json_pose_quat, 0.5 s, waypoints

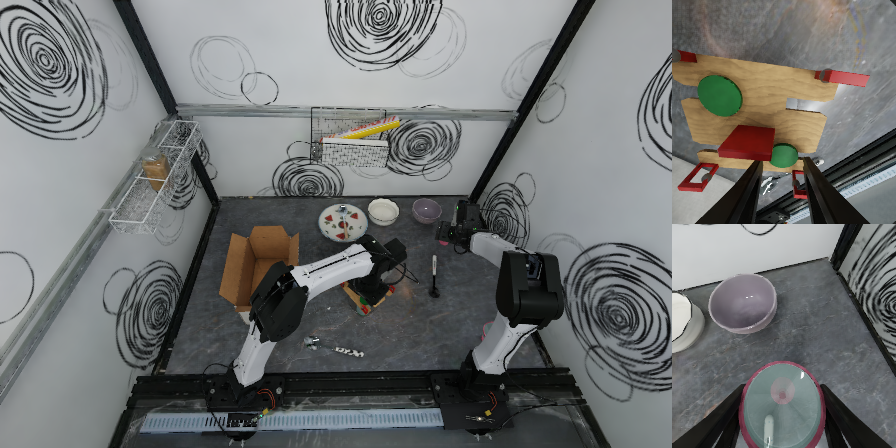R 477 -356 100, 67 -14 -73, -25 -97 -4, 70. L 227 -32 105, 4 -3 -100, -71 -70 -1, 44. Camera -138 82 884, 64 -3 -77, -2 -100 2
{"right": {"position": [0.477, -0.356, 0.100], "rotation": [0.026, 0.920, -0.124, 0.370], "gripper": 0.070}, "left": {"position": [0.227, -0.032, 0.105], "rotation": [0.006, 0.922, -0.387, 0.024], "gripper": 0.044}}

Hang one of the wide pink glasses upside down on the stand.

{"right": {"position": [0.438, -0.256, 0.168], "rotation": [-0.290, 0.863, -0.212, 0.354], "gripper": 0.065}, "left": {"position": [0.240, -0.027, 0.163], "rotation": [0.076, 0.933, -0.350, 0.030], "gripper": 0.043}}
